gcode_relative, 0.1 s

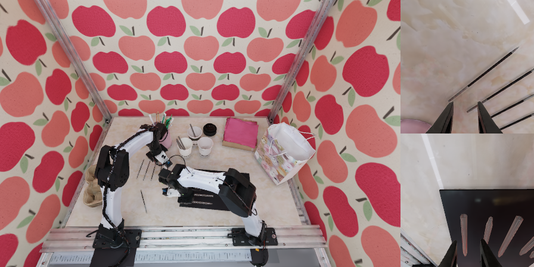R 161 -14 45, -2 -19 -98, 99 -11 0, 26. L 366 161 43, -8 -6 -100, -70 71 1, 28. Camera -114 -48 890, 63 -2 -78, -1 -100 1

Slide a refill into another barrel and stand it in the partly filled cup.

T1 G91 G1 X-1.7 Y-0.8 Z-3.6 A0.0 B0.0 C0.0 S26.2
T2 G91 G1 X-2.5 Y-2.1 Z-3.6 A-0.1 B-0.1 C-0.7 S29.2
